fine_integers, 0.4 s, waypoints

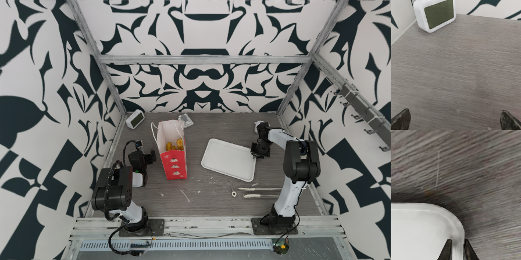R 358 -302 19, 2 4 -100, -34 -94 -5, 13. L 373 356 60, 89 17 -42, 19 -98 0, 92. Camera -131 69 882, 63 -1 -78, -1 -100 1
35751,-30151,1929,-30480,5402,-130,1277,37307,35556,6026,-25578,-2480,-16294,9200

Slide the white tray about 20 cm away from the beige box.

35172,-37970,2382,-30846,5457,292,694,37321,35575,6053,-25562,-2481,-16300,9200
